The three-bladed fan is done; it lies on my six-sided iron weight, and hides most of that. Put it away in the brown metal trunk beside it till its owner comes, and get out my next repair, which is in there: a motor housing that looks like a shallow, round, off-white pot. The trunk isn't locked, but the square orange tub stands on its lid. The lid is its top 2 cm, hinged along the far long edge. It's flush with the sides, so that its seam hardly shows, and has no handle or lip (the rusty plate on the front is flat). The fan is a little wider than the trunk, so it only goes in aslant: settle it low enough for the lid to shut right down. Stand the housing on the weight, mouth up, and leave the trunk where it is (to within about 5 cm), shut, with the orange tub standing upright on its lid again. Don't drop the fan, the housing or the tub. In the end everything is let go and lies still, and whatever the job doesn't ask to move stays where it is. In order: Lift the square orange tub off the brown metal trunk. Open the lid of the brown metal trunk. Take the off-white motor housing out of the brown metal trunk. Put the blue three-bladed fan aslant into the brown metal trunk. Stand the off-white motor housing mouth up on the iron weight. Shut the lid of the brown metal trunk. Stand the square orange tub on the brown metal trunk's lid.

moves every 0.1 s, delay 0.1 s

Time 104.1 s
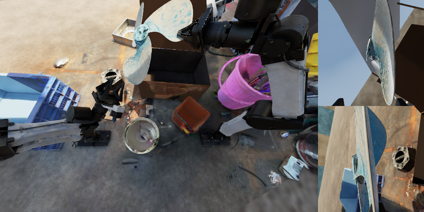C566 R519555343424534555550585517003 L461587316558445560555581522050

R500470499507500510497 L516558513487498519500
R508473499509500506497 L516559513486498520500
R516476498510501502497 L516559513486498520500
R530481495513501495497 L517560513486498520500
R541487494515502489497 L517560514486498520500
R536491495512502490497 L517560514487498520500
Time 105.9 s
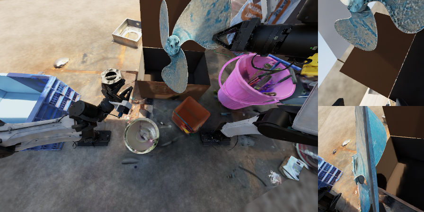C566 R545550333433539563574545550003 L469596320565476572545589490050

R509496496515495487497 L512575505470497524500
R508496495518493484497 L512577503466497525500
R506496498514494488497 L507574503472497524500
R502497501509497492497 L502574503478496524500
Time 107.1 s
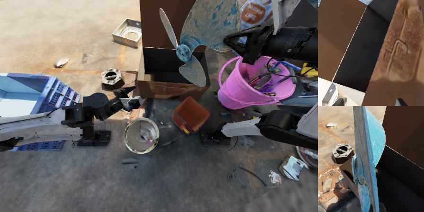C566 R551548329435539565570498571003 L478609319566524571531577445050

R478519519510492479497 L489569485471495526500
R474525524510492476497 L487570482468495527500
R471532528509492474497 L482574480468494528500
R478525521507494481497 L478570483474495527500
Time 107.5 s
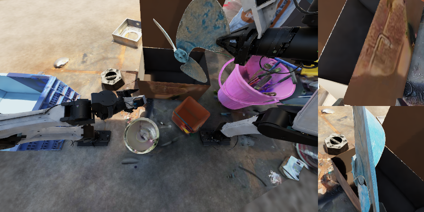C566 R546552332438545564563480575003 L481613317564541565528567431050

R478529522506494481497 L475570481475495527500
R482523518504496485497 L474563484479496526500
R477527523504496484497 L475560483479496525500
R472533527503496483497 L474560481478495526500
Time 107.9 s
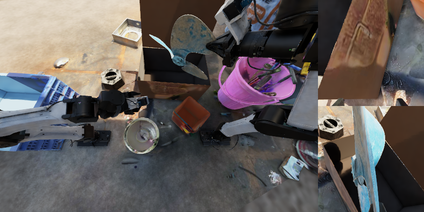C566 R542559336443553562553466578003 L482619313560557556524554419050

R472536527502496482497 L474559481478495526500
R471541528501496481497 L472560480476495526500
R472543528501496481497 L470559479476494526500
R475542526501497482497 L468558479477494526500
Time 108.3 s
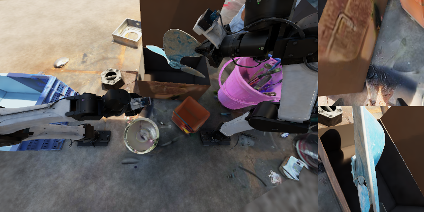C566 R536569342449562560543458580003 L483624310556569547522542412050

R477544525500497482497 L468557479476494527500
R478546525499498482497 L466556478475494527500
R480546523499498483497 L466554479476494527500
R482550522498498483497 L463553479476494527500
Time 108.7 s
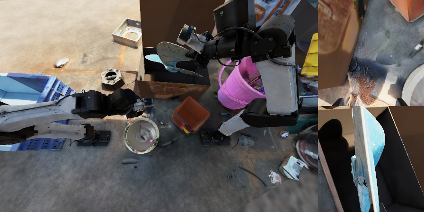C566 R530580347457570557534454582003 L484628307551578536522528407050

R484553520497498482497 L462552478476494527500
R485550519497499482497 L462550478476494526500
R485552519497499482497 L462549476476494526500
R487554518497499481497 L462548476475494526500
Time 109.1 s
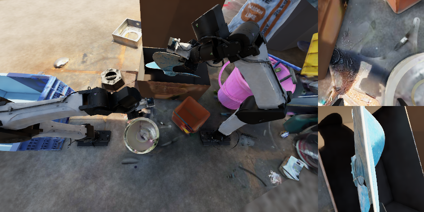C566 R527590351463576554528453584003 L484632304546585525523516404050

R490552516497499482497 L461547476476494526500
R494542512498500484497 L461543479480495525500
R496538511498500485497 L460539481485496524500
R498535509498500486497 L461534484488497523500
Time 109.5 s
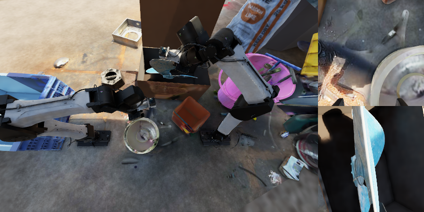C566 R523600355470580552522453585003 L484636301543589514524503403050

R499535508497500486497 L461533486490497523500
R500535507497500485497 L462533487491497522500
R501534506497500486497 L461534488491497523500
R502530505497500486497 L461534488492497523500
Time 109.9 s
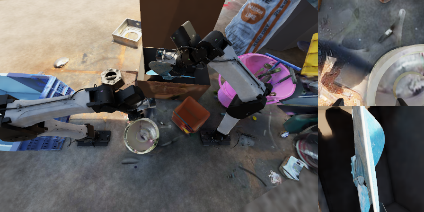C566 R521606358475582551519453586003 L484636300542590512524501403050

R503526504498500487497 L461534488492497523500
R504525503498500487497 L461534488492497523500
R505525502498500487497 L461534489492498523500
R505523502498500488497 L461534489492498523500
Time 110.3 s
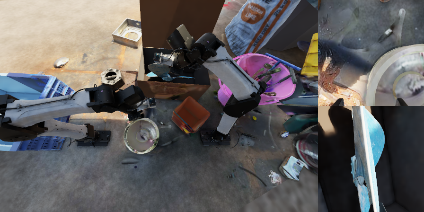C566 R520609359477583550518453586003 L484636300542590512525501403050

R506521501498500489497 L462534489492498522500
R506519501498500489497 L462534489492498522500
R507518501498500489497 L462534489492498522500
R507518501498500489497 L462534489492498523500
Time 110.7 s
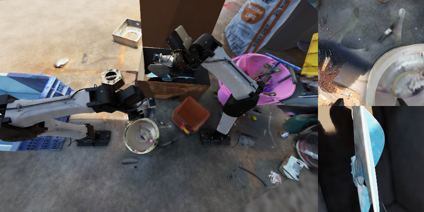C566 R519610359477584550517453587003 L484636300542590512525501403050

R507518500498500489497 L462534489492498522500
R508518499498500489497 L463531489493498521500
R508518499498500490497 L464528489493498520500
R508518499498500490497 L464527489493498520500
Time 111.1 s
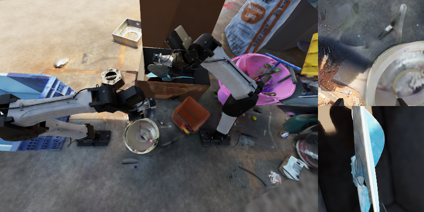C566 R519610359477584550516453587003 L483638300540591511525501403050

R508518499498501490497 L464527489493498519500
R509518499498501489497 L465527489494498519500
R509518499498501489497 L465527489494498519500
R509518499498500489497 L465527489494498519500
R509518499498500489497 L465527489494498519500
R509518498498500489497 L465527489494498519500
R509518498498500489497 L465527489494498519500
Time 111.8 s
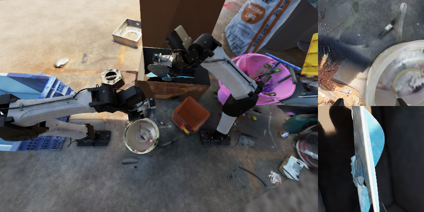C566 R519610360477583550517452586003 L483638300539591511525500403050

R509518499498501489497 L466526490494498518500
R509518499498501489497 L470522491495499516500
R509518498498501489497 L476514493496500512500
R508518498498500489497 L480509494497500510500
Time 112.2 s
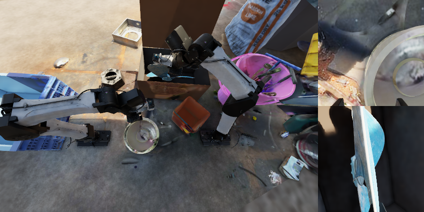C566 R519610360477583550516452586003 L479642299532594508526499404050

R508519498497500490497 L481508494497500509500
R509518499497500490497 L482508494497500509500
R509519499497501490497 L482508494497500509500
R509519498497501490497 L482508495497500509500
R509518498497500490497 L482508495497500509500
R509519499497500490497 L482508495497500509500
R509518499498500490497 L483508495497500509500
R509519498497501490497 L483507495498500508500
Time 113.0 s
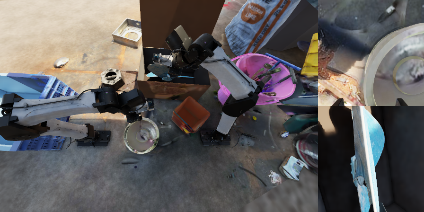C566 R519610360477583550516452586003 L478643298530595507526499404050

R509519498497501490497 L484506495498500507500
R509519498497501489497 L486505496498500507500
R509519498497500489497 L486505496498500507500
R511524500498501489497 L485514496498500507500
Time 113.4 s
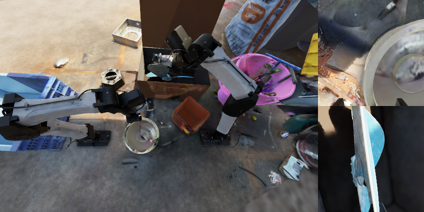C566 R519610360477583551516452586003 L478643298529595507526499404050

R512529503499502488497 L485523496498500507500
R515537506501504487497 L484537496498500507500
R519538508502505487497 L486543497499500506500
R520527507503504489497 L490534499499500505500
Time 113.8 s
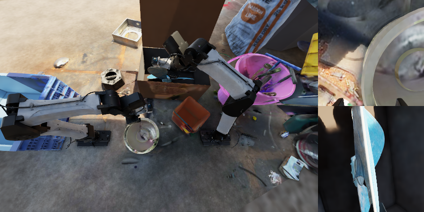C566 R519619361482585550515453587003 L474653297524597505526499404050

R519518508506504492497 L495529500500500503500
R518521507507504493497 L497527501
R518525506508504493497 L495529500
R516527505508503493497 L494528500500500503500
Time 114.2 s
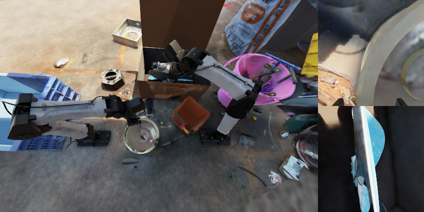C566 R519624362482581555517448583003 L474662297524597505526498404050

R515522504506503492497 L496517501500500503494
R514517503503502491497 L496508501500500502494
R515513501501502490497 L495503500
R515512500500502490497 L492503499500500503500
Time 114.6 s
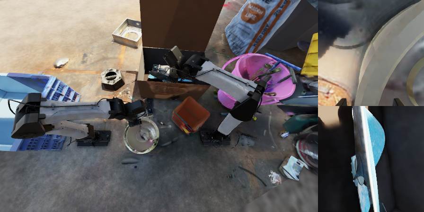C566 R520626363481579559519444581003 L475666297525597505526499404044

R515512500500502490497 L490504499499500504500
R515512500500502490497 L489504498499500505500
R515512500500502490497 L489504498499500505460
R515512500500502490497 L489504498499500505460
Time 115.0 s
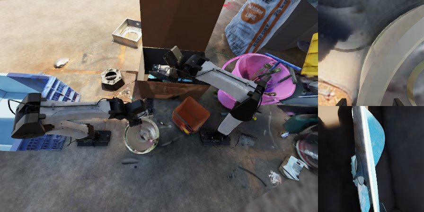C566 R520626363481579559518444581003 L475665297525597506526499404022

R515512500500502490497 L489504498499500505478
R514512499500502491497 L489504495498500504491
R514512499500502491497 L489504495498500504491
R514511500499503492497 L489504495498500504491
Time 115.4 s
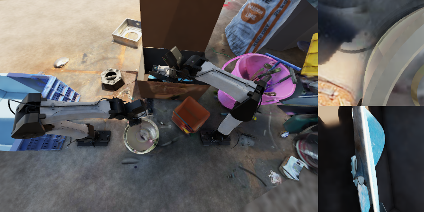C566 R519627363482578560517443580003 L475666298525597508527501404010

R514511501499503493497 L489504495498500504491
R514510501499503493497 L489504495498500504491
R514510501499503493497 L489504495498500504491
R514510501499503493497 L489504495498500504491
R514510501499503493497 L490494495498500504491
R514510500498503493497 L491484496498500504491
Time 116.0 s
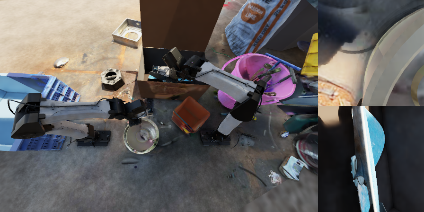C566 R519627363482578560516442580003 L475666298525596508527501404010

R514510500498503493497 L493469496498500503491
R514510500498503493497 L495454496498500502491
R514510500498503494497 L500451497
R514510500498503494497 L509443498499501494491
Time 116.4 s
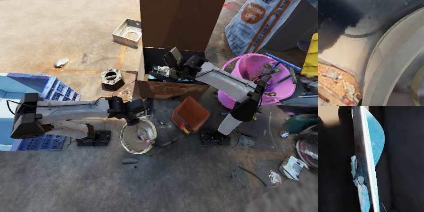C566 R519627363482578560516442580003 L469661298514599507527503404010

R513510500498503494497 L516440499499501491491
R513510500498503494497 L518439499499501489491
R513510500498503494497 L517450498499501489491
R513510500498503494497 L513456497499501490491
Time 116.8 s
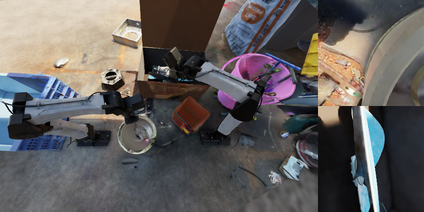C566 R519627363482578560516442580003 L471652299515599508527503404010

R513510500498503494497 L511460496498501491491
R513510500498503494497 L513459497499501490491
R513510500498503494497 L516459498499501489491
R513509500498503494497 L517461498499501488491
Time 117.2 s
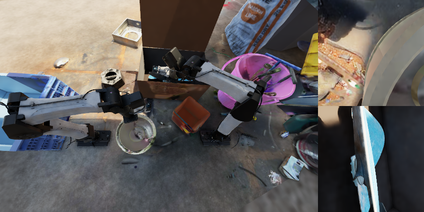C566 R520627363482578560516442580003 L470647298513599507527503404010

R512509500498503494497 L516463498499501489491
R511509500498503494497 L515465498499501489491
R511509500498502495497 L515465498499501489491
R511509500498502495497 L516466498499501489491
